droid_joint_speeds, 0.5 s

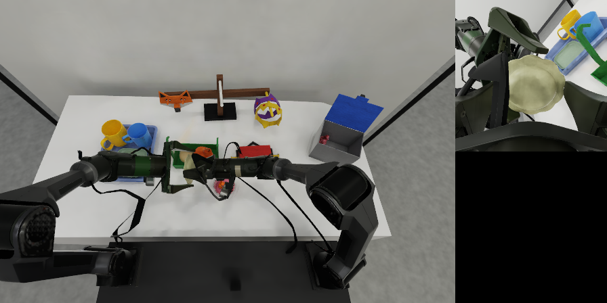R joints 31 117 -56 -63 -57 -102, 261 104 217, 4 98 -21, 65 -18 -74, 91. L joints -4 88 -36 -79 56 -23, 259 114 231, 19 -85 -50, -93 0 -36, 99. Camera -4 5 859, 46 -1 -89, 2 -100 2

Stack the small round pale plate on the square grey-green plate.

[0.00, 0.00, 0.00, 0.00, 0.00, 0.00, 0.12, -0.01, 0.05, 0.00, -0.04, -0.02, 0.06, 0.00]
